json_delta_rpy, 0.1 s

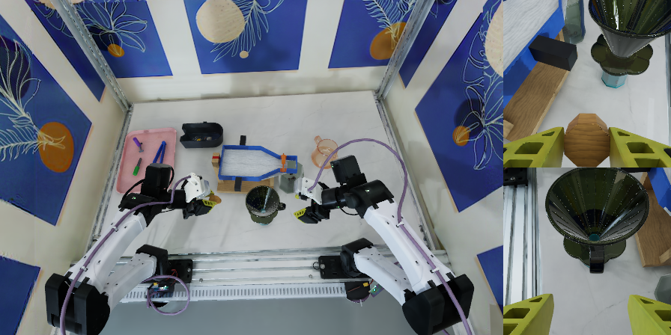R 146 -136 170, 12 76 -64, 99 -17 -1, 50. L 183 126 155, 22 -81 -54, -97 -26 0, 28. Camera -177 -33 935, 52 4 -86, -1 -100 -5

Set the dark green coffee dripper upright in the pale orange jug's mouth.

{"right": {"position": {"x": 0.5, "y": 3.1, "z": -2.6}, "grip": 0.50}, "left": {"grip": 0.17}}
